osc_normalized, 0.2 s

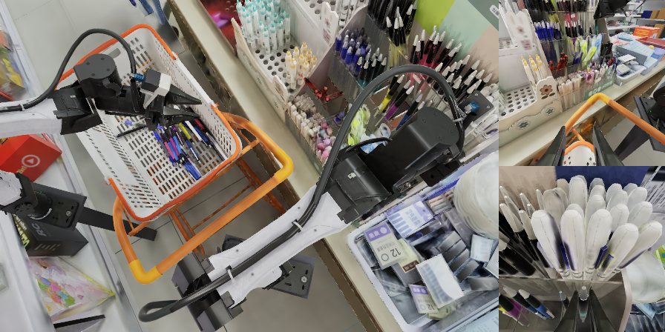R 283 -570 313, 62 -62 -48, -69 -72 5, 10. L 271 -99 230, 16 -96 -22, -99 -16 2, 27. Camera 1 -371 900, 25 18 -95, 26 -96 -11

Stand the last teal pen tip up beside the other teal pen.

[-0.002, 0.002, -0.114, 0.000, 0.000, 0.000, 0.93, 0.000, 0.000, 0.000, 0.000, 0.000, 0.000, 0.38]
